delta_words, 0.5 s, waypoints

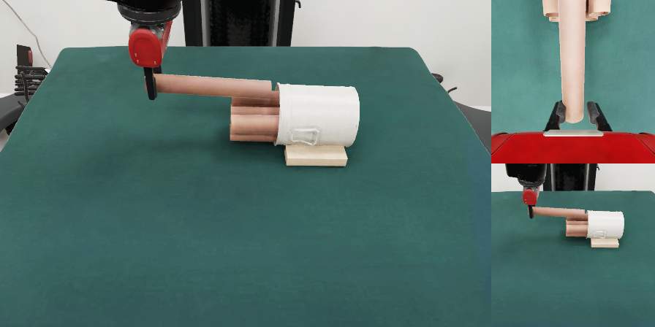R -116 300 490, -4 99 10, -1 10 -100, 26. Camera 404, 2 68 73, 100 -3 0

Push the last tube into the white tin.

R right 20 down 17 near 3 tipaway 0 close 12
